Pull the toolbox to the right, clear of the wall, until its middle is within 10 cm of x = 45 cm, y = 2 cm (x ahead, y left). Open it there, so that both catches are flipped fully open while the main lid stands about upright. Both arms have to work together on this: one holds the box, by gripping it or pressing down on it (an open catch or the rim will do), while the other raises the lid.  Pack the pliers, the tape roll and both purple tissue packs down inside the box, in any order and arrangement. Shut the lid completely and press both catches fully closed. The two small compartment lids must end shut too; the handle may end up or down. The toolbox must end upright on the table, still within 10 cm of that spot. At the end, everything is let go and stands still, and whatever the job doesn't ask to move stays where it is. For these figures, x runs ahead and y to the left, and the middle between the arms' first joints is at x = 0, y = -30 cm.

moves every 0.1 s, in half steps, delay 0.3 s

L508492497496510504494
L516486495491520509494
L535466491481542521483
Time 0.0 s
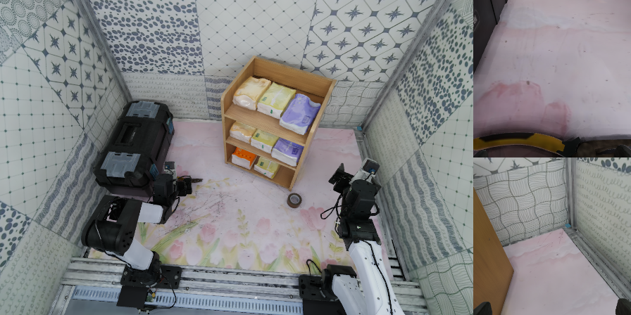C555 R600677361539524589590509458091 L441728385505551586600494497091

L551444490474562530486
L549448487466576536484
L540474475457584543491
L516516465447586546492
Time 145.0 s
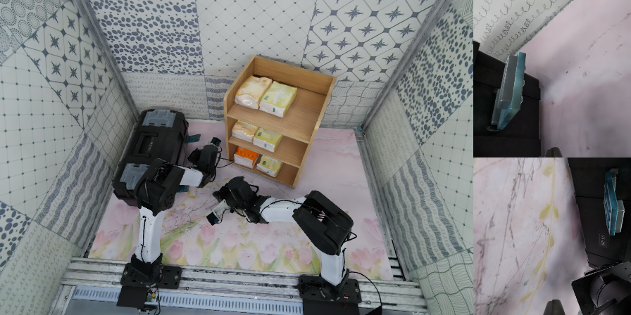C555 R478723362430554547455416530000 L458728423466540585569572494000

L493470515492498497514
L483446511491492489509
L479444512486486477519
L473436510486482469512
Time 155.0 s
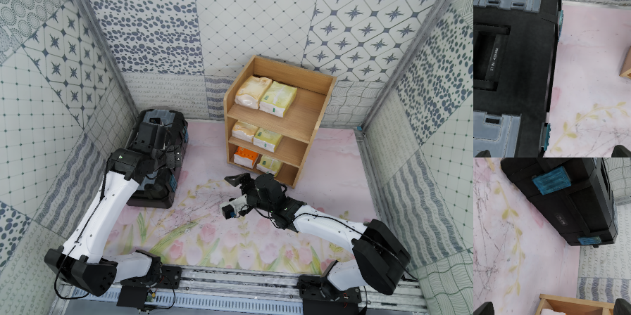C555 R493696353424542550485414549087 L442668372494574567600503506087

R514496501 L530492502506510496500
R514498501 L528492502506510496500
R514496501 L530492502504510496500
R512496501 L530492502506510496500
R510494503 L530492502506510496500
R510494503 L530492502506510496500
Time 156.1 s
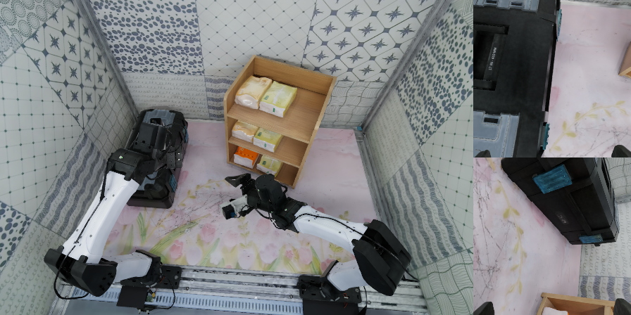C555 R494696353424542550486415550087 L443668372495574567600503505087

R508500499 L520492505504506496500
R506498500 L520492505504506496500
R506498500 L520492505504506496500
R506498502 L518492505504506496500
R506498502 L514494505504504496500
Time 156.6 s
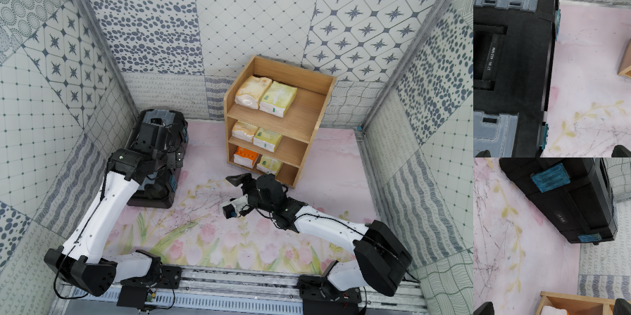C555 R494696353424542551486415550087 L443668372495574567600502504087

R506498500 L510496505
R506498500 L508496505
R506498500 L508496503
R506498500 L508498503
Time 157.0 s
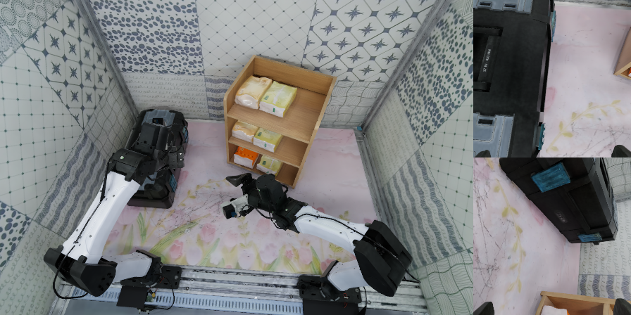C555 R494696353424542551486415550087 L444668372497574568600502503087

R506498500 L508498503
R506498502 L508498503
R504498502 L508498503
L508498503
L506498504
L504498502
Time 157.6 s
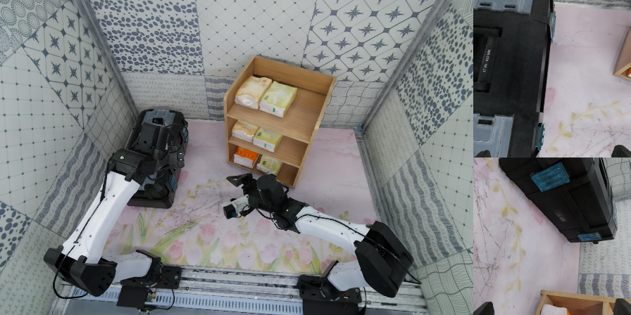C555 R495695353425541551487414550087 L445668372497573568600502503087

hold
hold
hold
hold
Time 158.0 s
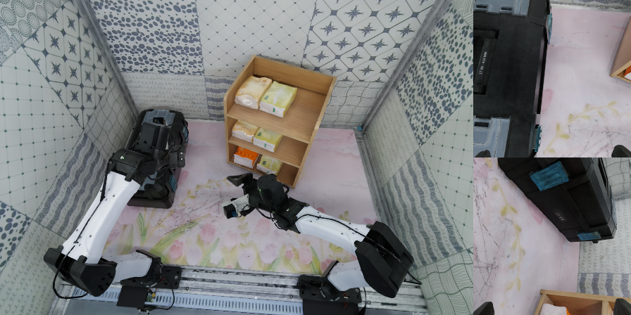C555 R495695353425541551487414550087 L445667372498573568600500502087

done
